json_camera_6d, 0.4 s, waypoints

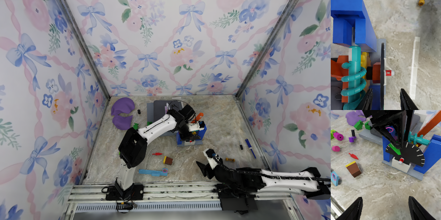R 202 267 739, -50 -24 83, 81 -46 36, 68. L 147 157 837, 46 54 70, 11 75 -65, 39. Camera 900, 0 -62 -78
{"right": {"position": [0.202, 0.267, 0.739], "rotation": [-0.297, -0.857, -0.422, 0.813, -0.459, 0.359], "gripper": 0.068}, "left": {"position": [0.147, 0.157, 0.837], "rotation": [0.880, -0.374, -0.293, 0.106, 0.755, -0.647], "gripper": 0.039}}

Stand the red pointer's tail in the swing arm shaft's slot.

{"right": {"position": [0.202, 0.266, 0.739], "rotation": [-0.297, -0.856, -0.423, 0.813, -0.458, 0.358], "gripper": 0.068}, "left": {"position": [0.105, 0.145, 0.806], "rotation": [0.937, -0.293, -0.191, 0.116, 0.775, -0.621], "gripper": 0.040}}
